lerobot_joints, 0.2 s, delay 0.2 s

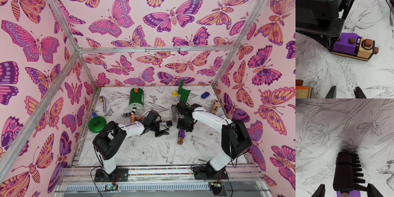R joints 26 97 67 -61 0 43, 261 -174 65, -2 1 -100, -28 -96 0, 54. L joints -42 104 55 1 39 35, 242 -64 77, -4 -82 -57, -100 5 0, 26. Camera -105 73 888, 62 0 -78, -2 -100 -1
{"right_j1.pos": 26.4, "right_j2.pos": 96.9, "right_j3.pos": 67.0, "right_j4.pos": -60.8, "right_j5.pos": -0.5, "right_j6.pos": 42.6, "right_grip.pos": 57, "left_j1.pos": -42.5, "left_j2.pos": 103.5, "left_j3.pos": 55.1, "left_j4.pos": 0.9, "left_j5.pos": 38.8, "left_j6.pos": 34.6, "left_grip.pos": 28}

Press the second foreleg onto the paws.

{"right_j1.pos": 7.6, "right_j2.pos": 89.2, "right_j3.pos": 70.9, "right_j4.pos": -66.7, "right_j5.pos": -11.0, "right_j6.pos": 21.5, "right_grip.pos": 58, "left_j1.pos": -42.5, "left_j2.pos": 103.5, "left_j3.pos": 55.1, "left_j4.pos": 0.9, "left_j5.pos": 38.8, "left_j6.pos": 34.6, "left_grip.pos": 28}
